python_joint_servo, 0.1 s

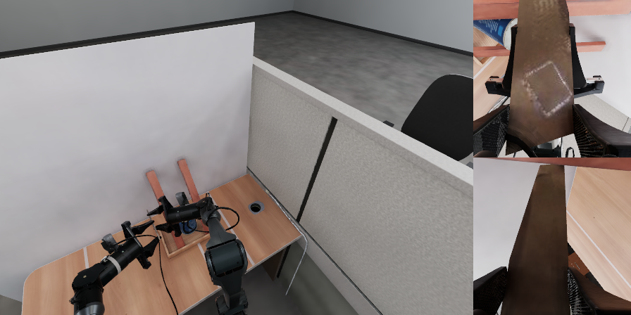R joints -14 90 -54 79 62 6, 359 -16 231, 46 81 -37, -57 -5 -82, 57. L joints 2 65 -44 -78 60 -23, 280 -6 286, 52 -79 -31, 58 6 81, 57. Camera -177 -71 973, 63 -36 -69, -49 -87 0
right.servo_j([-0.244, 1.565, -0.947, 1.384, 1.087, 0.096])
right.gripper.move(0.057)
left.servo_j([0.043, 1.142, -0.767, -1.354, 1.048, -0.410])
left.gripper.move(0.057)

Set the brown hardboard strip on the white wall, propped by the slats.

right.gripper.move(0.085)
left.servo_j([0.040, 1.134, -0.764, -1.352, 1.030, -0.412])
left.gripper.move(0.016)
